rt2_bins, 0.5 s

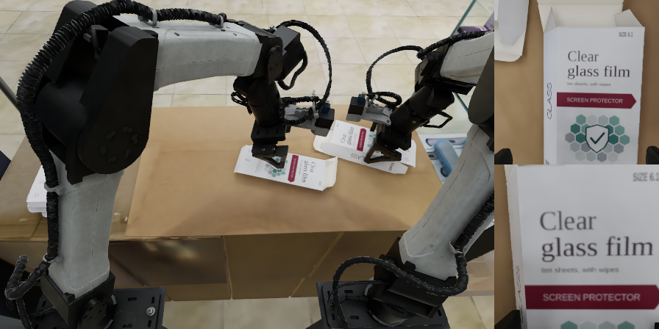R 341 -316 21, 10 31 -95, 92 -39 -2, 83. L 301 -94 76, -5 -36 -93, -97 25 -4, 93. Camera -82 4 550, 58 -3 -82, -4 -100 2

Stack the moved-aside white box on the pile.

0 128 128 128 128 128 128 43 128 127 123 128 128 129 0
